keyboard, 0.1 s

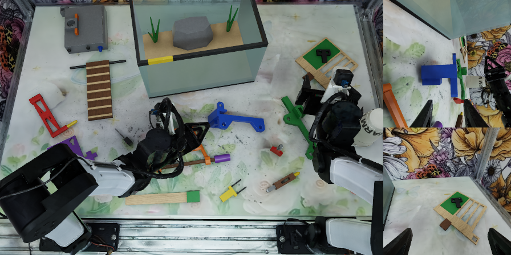R 339 713 384, 18 23 96, 98 -3 -18, 94. L 16 772 279, 72 35 60, 44 -90 -1, 40. Camera 844, -1 94 34, 100 2 0

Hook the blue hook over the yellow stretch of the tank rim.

L> d3 f2 k1 x1
